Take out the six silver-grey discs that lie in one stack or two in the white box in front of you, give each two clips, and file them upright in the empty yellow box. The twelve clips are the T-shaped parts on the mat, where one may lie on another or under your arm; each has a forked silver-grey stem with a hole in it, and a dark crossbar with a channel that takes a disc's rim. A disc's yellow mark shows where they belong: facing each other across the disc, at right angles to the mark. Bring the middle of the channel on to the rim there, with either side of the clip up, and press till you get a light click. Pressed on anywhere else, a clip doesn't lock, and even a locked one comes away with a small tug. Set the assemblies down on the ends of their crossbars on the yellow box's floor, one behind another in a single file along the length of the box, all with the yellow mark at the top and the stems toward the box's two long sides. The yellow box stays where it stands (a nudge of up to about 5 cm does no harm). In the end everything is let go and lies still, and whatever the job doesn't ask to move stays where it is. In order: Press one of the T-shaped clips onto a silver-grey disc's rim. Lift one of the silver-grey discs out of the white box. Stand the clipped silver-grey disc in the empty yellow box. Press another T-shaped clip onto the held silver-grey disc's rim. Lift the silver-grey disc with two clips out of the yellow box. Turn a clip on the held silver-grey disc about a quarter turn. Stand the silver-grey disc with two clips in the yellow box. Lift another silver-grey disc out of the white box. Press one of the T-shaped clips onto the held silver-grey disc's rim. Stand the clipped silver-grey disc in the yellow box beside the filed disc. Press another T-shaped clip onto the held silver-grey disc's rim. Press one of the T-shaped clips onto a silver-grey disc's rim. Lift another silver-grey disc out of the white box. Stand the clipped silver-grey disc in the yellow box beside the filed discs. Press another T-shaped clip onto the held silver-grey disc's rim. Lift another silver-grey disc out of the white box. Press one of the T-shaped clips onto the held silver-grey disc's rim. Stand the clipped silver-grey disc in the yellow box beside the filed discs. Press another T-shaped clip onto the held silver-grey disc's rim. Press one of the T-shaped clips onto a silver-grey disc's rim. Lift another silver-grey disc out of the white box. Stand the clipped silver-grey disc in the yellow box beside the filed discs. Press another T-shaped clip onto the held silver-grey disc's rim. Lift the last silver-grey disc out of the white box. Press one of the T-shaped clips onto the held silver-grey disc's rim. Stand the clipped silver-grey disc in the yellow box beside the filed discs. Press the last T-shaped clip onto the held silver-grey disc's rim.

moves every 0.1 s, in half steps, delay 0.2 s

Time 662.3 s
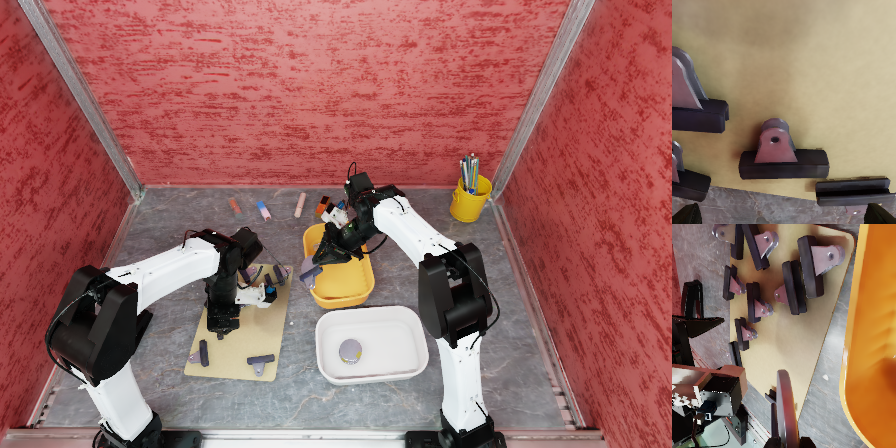C551 R490688373432572487571570510006 L436710349482598495526499403078

L493552505
L500544511506500498500
L503532512506502498500
L502524506
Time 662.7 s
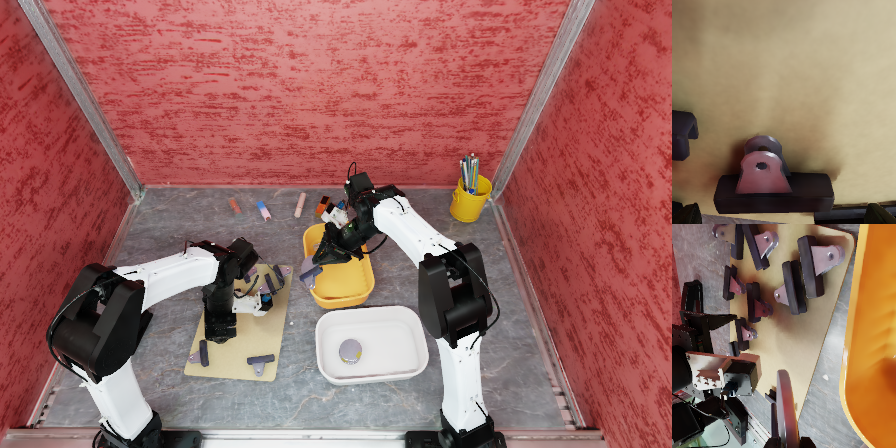C551 R490688373432572487571570510006 L433717348481598493527498404078

L501516502
L499512498
L499510498
L498510496
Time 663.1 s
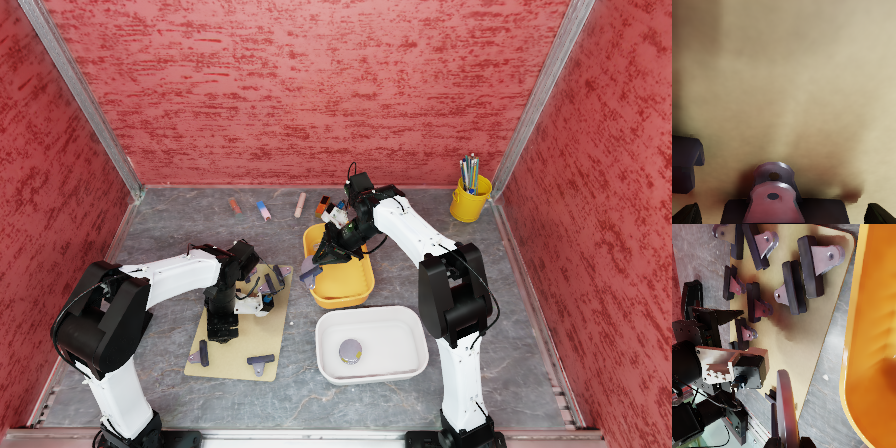C551 R490688373432572487571570510006 L433720349482598495527500404078

L498508496
L498508494
L498506496
L499504498
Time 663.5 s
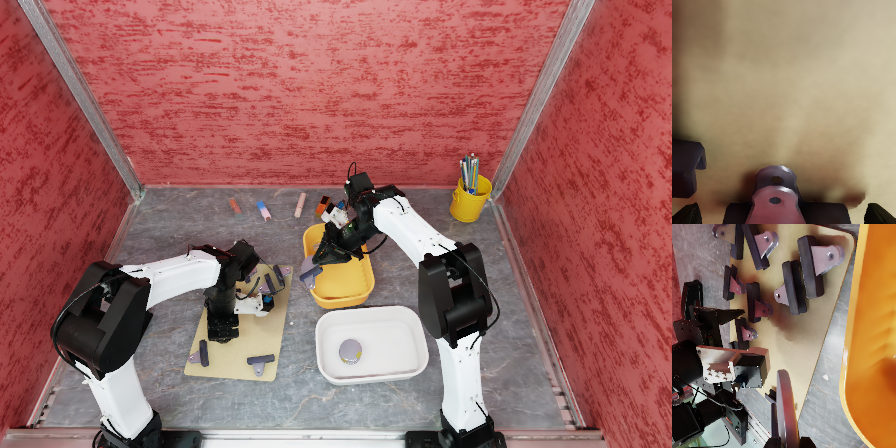C551 R490688373432572487571570510006 L433720349482598495527500404078

hold
hold
hold
hold
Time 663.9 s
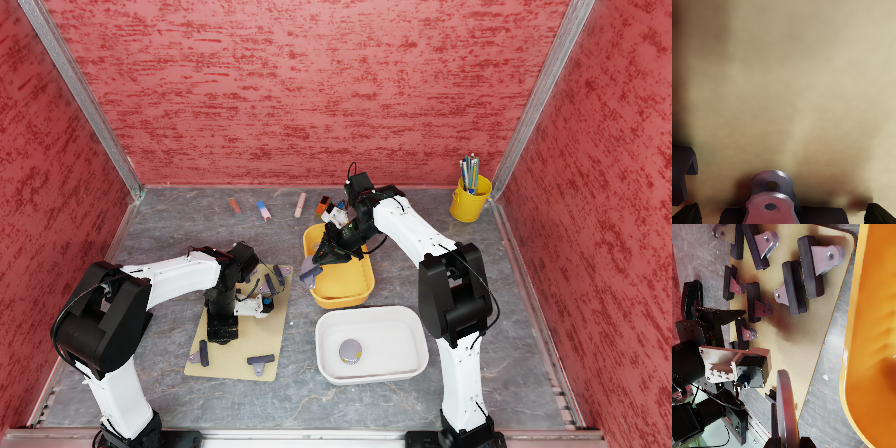C551 R490688373432572487571570510006 L433721349482598495527500404078

L500500500498498501460
L500500500498498501460
L500500500500500500460
L500500500500500500460
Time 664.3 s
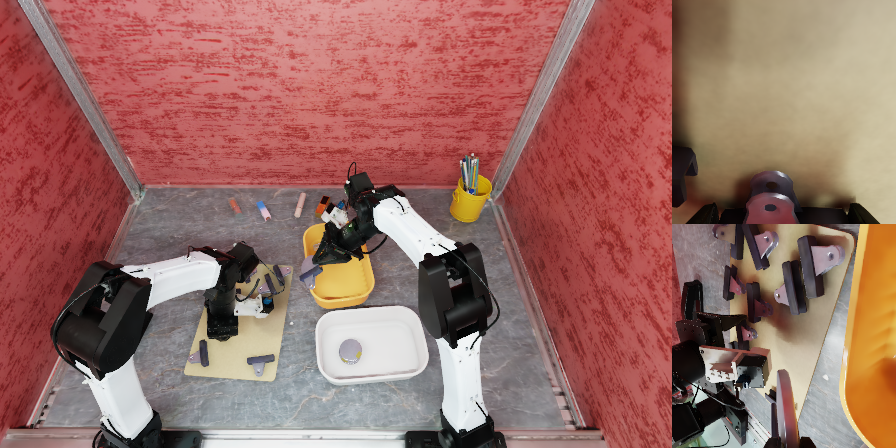C551 R490688373432572487571570510006 L433721349482598495526500404060

L500500500500498500460
L500500500500498500460
hold
hold
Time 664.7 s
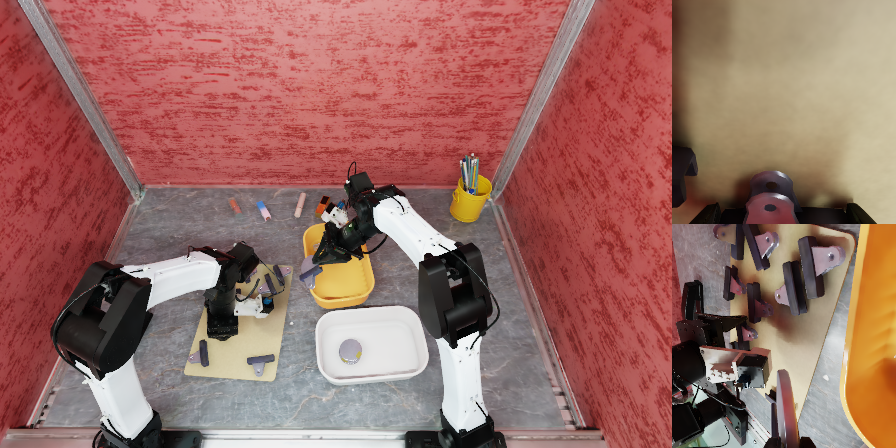C551 R490688373431572487571570510006 L433721349482598495526500404059

R493500494 L503478507501498497490
R489500489500496500494 L507456512505494496490
R482500484499494498494 L520430522507474486490
R477500477501492497494 L529414527512456477490
R470502470501488497494 L545412535512428462490
R469504468501488497494 L560418539511406450490
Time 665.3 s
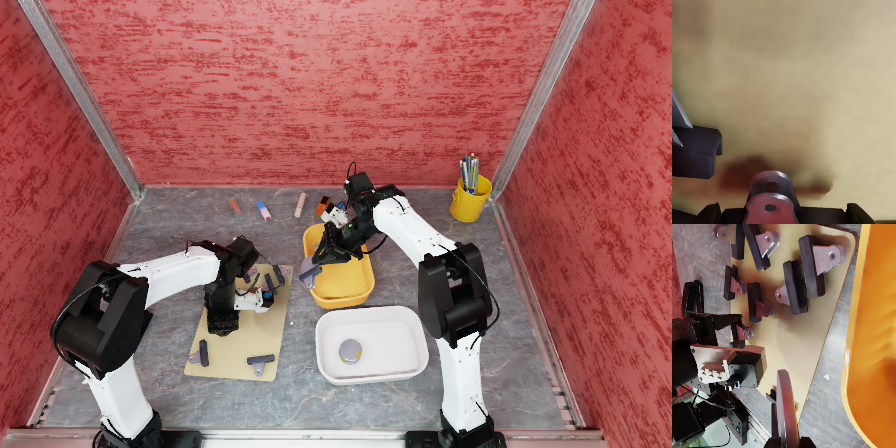C551 R489687372432572487571570510006 L434717351484599495532501405058

R471504469500490496494 L578424545504388439490
R474502470500490496494 L592428548497378432490
R475502472500490496494 L601426553487378425490
R475502472502490495494 L604426560481380421490
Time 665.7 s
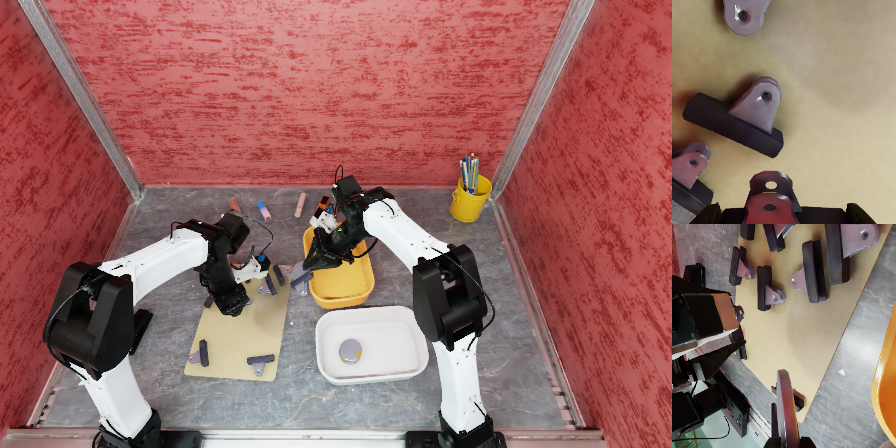C551 R484687368433572482570570514006 L440708357506600498570495428058

R475504472502490495494 L603426567477388421490
R475506472502490495494 L600428575473394422490
R476506475502490495494 L593432575471408428490
R478506479504490494494 L586434579473416433490
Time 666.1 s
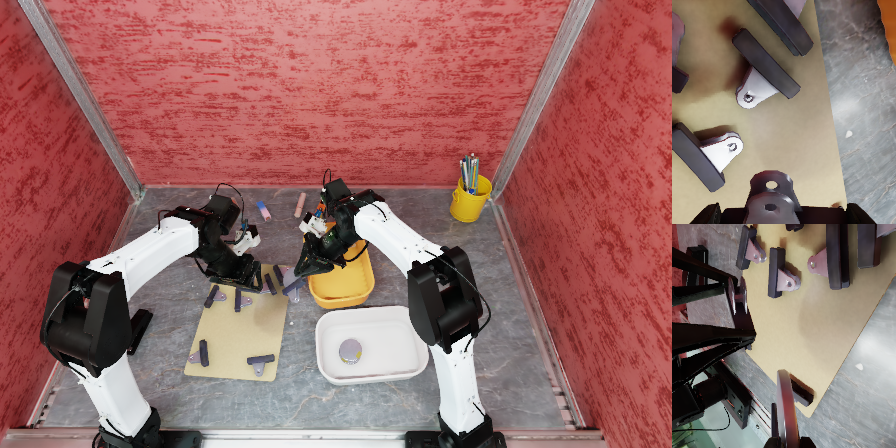C551 R479687363434572478570570517006 L452700364537593503591464480058

R483508486504494494494 L571442550479438446490
R489512489501494493494 L561452522486458458490
R495516493501498493494 L548462499494478470490
R500516500501498493494 L537470484498490481490
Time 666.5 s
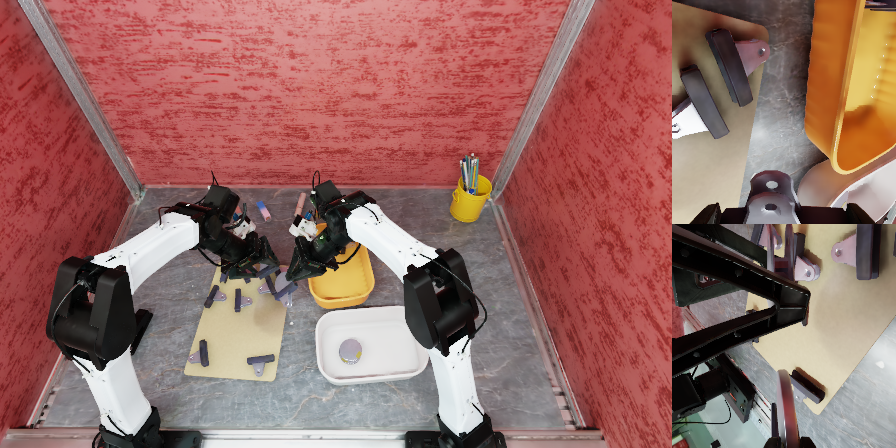C551 R476685360434572476568570521006 L462696371557582510579443523058

R502522499501500493494 L529462487506496484490
R502522499501500493494 L524452496512500486490
R502522499501500493494 L521452504514502487490
R502520499501500493494 L519456505515502489490
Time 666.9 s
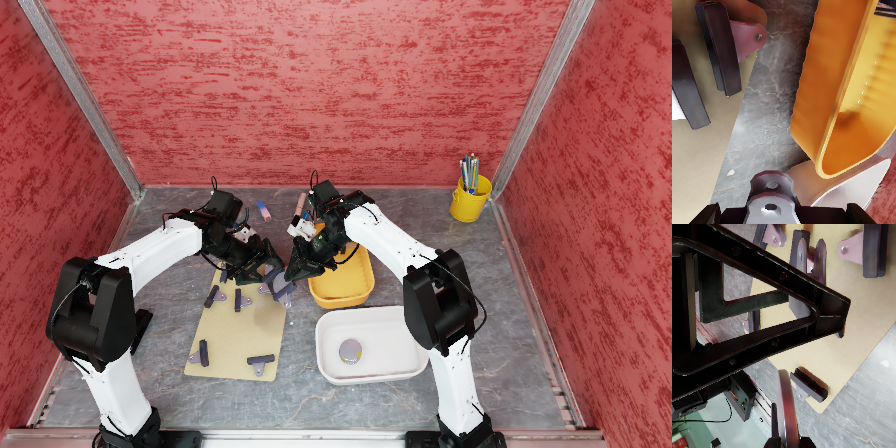C551 R475685359435572476568570522006 L465697369560580509573441534059

R502518499 L518458506515504489490
R502516499 L517458504515504489490
R502514499 L514464503511504491490
R502512499 L512478502508502494490
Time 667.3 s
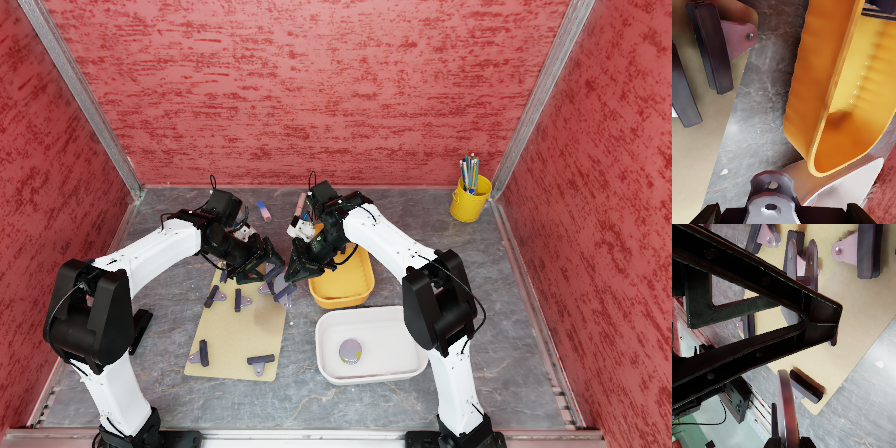C551 R475686359436573477570568523006 L466695369561578511572439533059

R500508500 L506492499
R500506500
R500506500
R500506500
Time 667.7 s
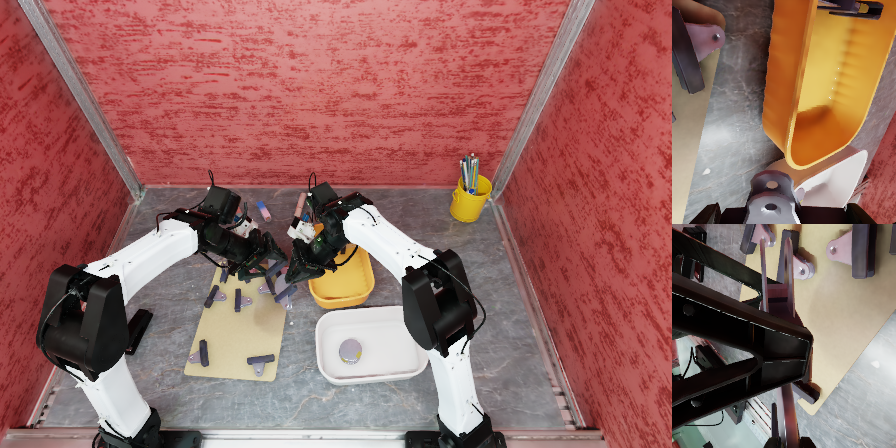C551 R475687359437574477570567523006 L467691370564576514570435529059

R500506500
hold
hold
hold
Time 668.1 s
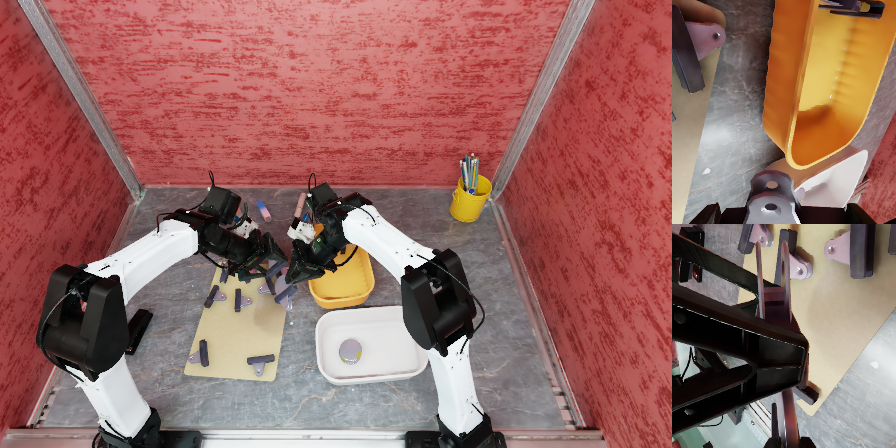C551 R475687359437574476571567522006 L467691369564576513570435529059

hold
R499496503 L499502498498502501490
R496496506499502503494 L499504494
R494494507 L501504493
R495492509500504504494 L501506491496504502490
R493490509 L501504491
R495488509 L502502490
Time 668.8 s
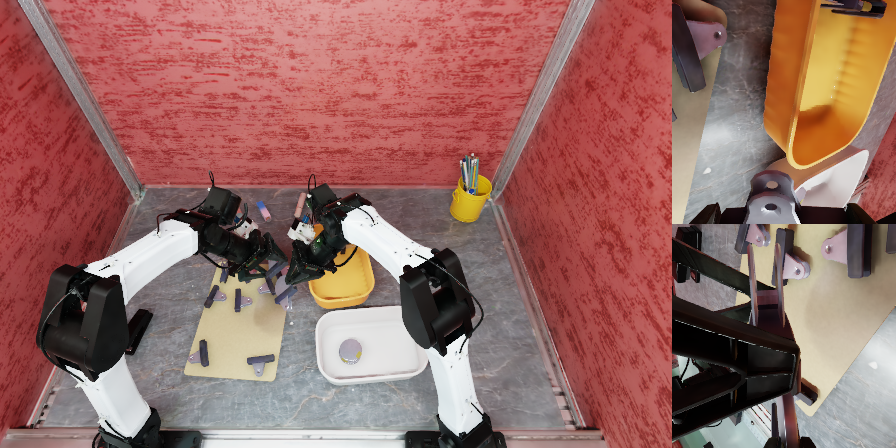C551 R475688360437574476571567521006 L467692369564576513570436530059

R494488507502504504494 L504502489
R496488506 L504502489498506501490
R497490508501506502494 L505502487498508501490
R498490510501506502494 L505502487498508501490
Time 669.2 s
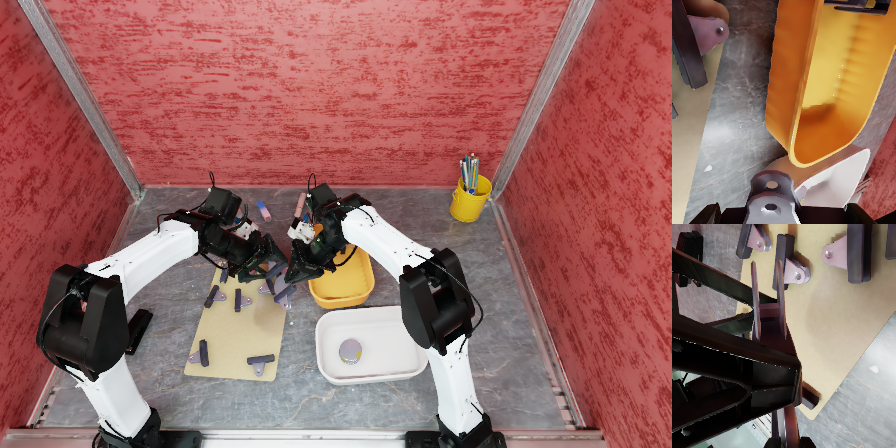C551 R475688360437574477571567521006 L468692369564576512571436530059

R498490510501508502494 L508502483497508499490
R498490512500508500494 L508500483497510499490
R498490516505506502494 L508500479493510499490
R498490520510504502494 L511502474489512496490
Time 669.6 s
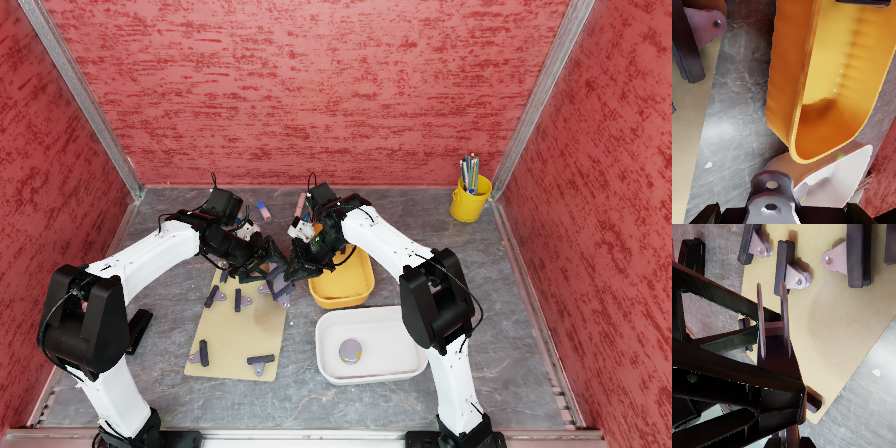C551 R474688361436574478571568519006 L468692368564576511571436529059

R498490527512504503494 L513500468487510495490
R499490533514506503494 L514498466487510495490
R499488533512508502494 L514500468489508494490
R498488531509508501494 L516502471491506495490
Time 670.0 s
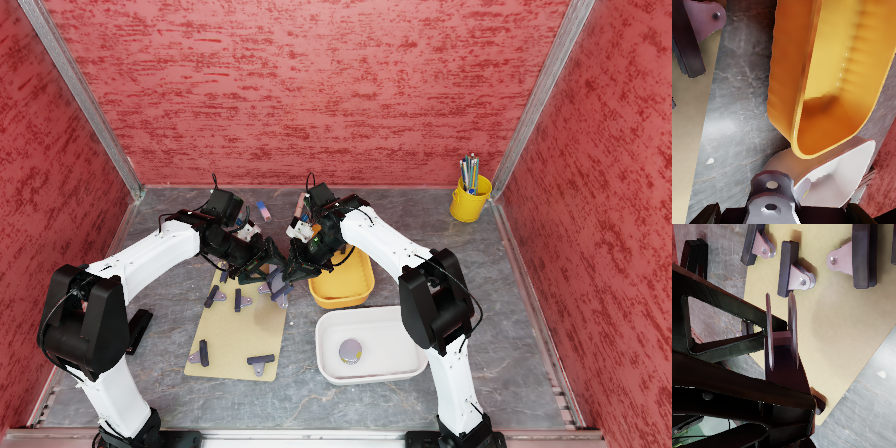C551 R473688361435573478571568519006 L468692367564576509572436528059

R499488524509506501494 L512500477492506497490
R501490517507502501494 L507498486495504498490
R500488520510502502494 L506496489495504498490
R500488520510502502494 L506496489495504498490
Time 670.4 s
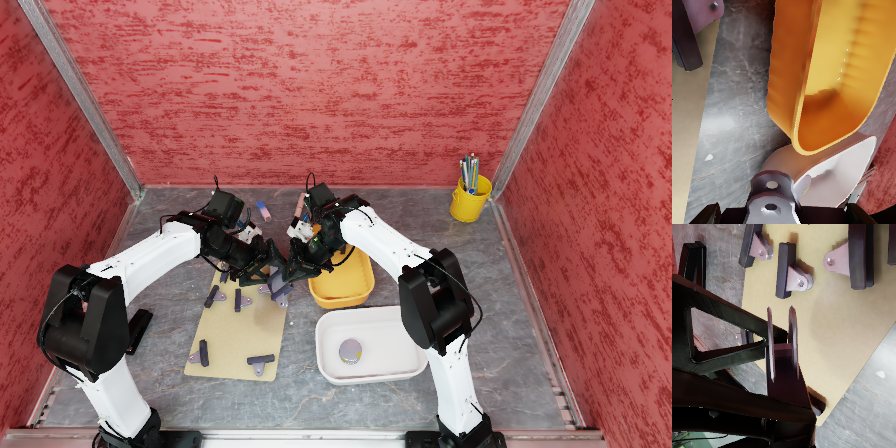C551 R473688361436573479572568517006 L469693366564576508572436528059

R500488520510502502494 L508496488495504498490
R500488520510502502494 L508496488495504498490
R500488520510502502494 L508496488495504498490
R500488520510502502494 L506496489495504498490
R499488518510502502494 L507496491495504498490
R501490517510502502494 L507496491497504497490
R501490517508502503494 L507498491497504497490
R500492515507502501494 L507498491496504495490
R500492515507502501494 L507498491497504497490
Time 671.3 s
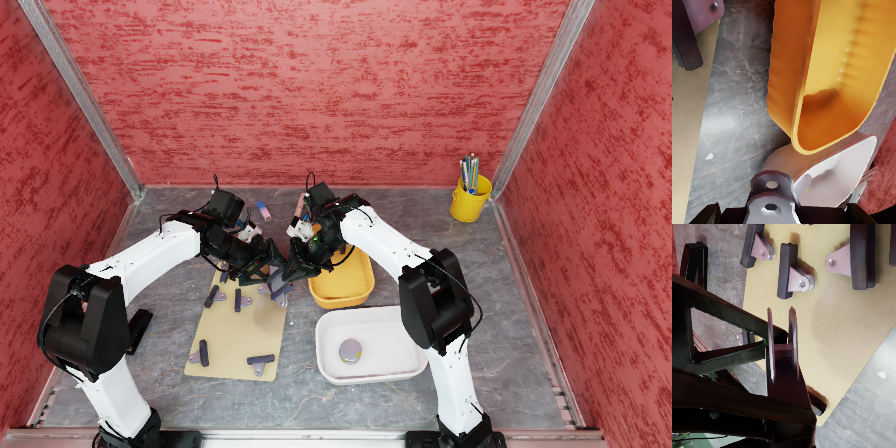C551 R473688361435573479571568517006 L468692366564576508572437528059

R500492515507502501494 L507500491494502496490
R499494513507502501494 L506502489494502496490
R499496513507502501494 L506502489494502496490
R499496513507502501494 L506502489494502496490
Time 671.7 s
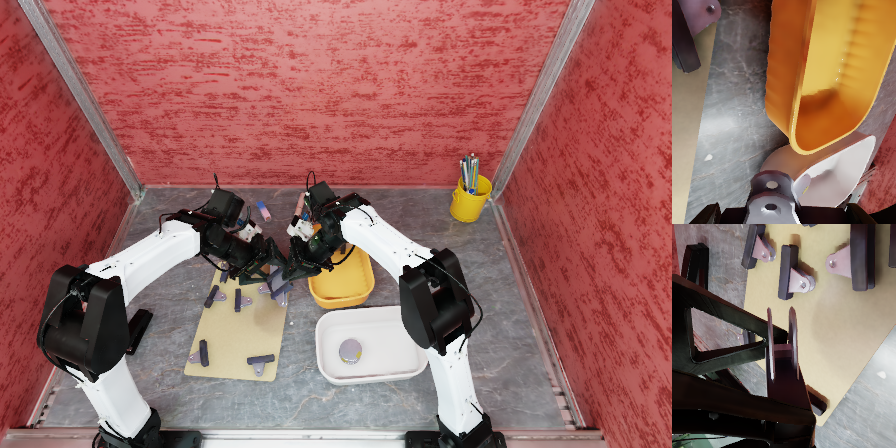C551 R473687361435573479571568517006 L469692366564576508572436527059

R499498503503500501494 L501504497497502499514
R501500491500500500494 L495504504498500501512
R501500491 L497504503498500501511
R497500488 L501504508
R497498488 L487488510506502499500
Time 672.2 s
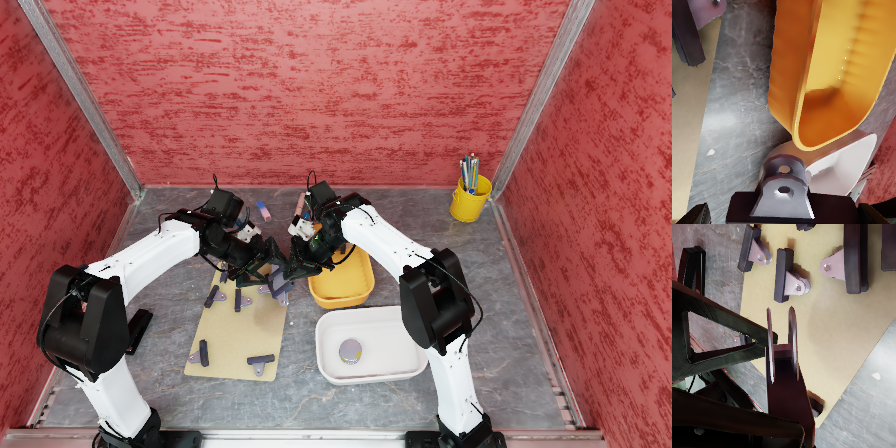C551 R474688362436574480572567518006 L468692365564577507572437529069

R497498488 L475470513511502500500
R496498486 L453472518523516508500
R497498484 L435478521534530514500
R512498493509488496494 L421500529548548525500
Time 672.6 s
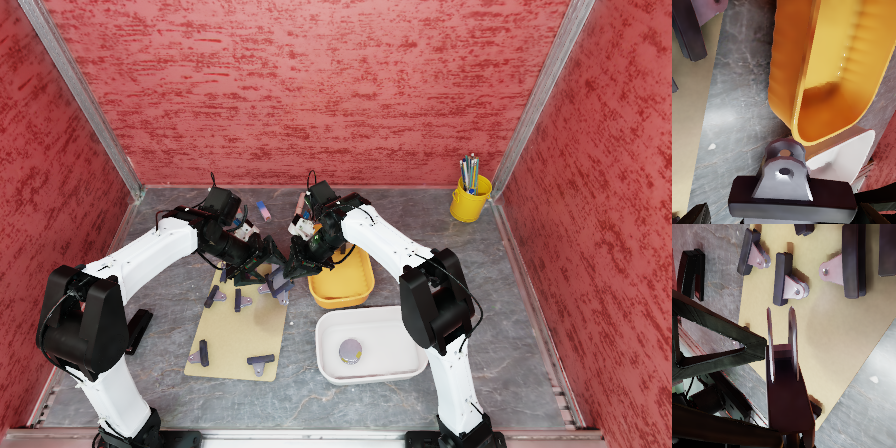C551 R474688363436574482572567519006 L467690365564576506572437528069

R527498502524476490494 L408522539556560535500
R546496522548458480494 L401544549564574542500
R559492540566442472494 L400562556567584550500
R575498553576426459494 L399578559564586553500
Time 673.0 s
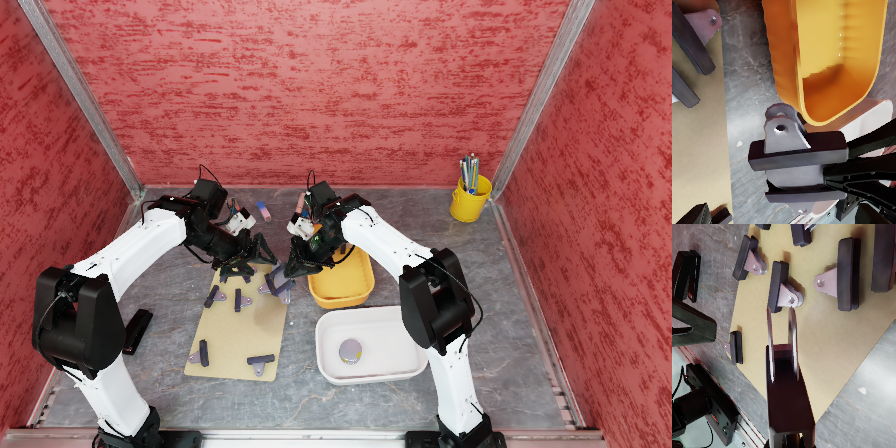C551 R475689365438577485572564529006 L460686366563578504578437498069

R589516551577412445494 L396578558560586555500
R597534548567406432494 L397574559555588553500
R602546545556406424494 L398570561552588550500
R598542545547404421494 L399570559545592548500
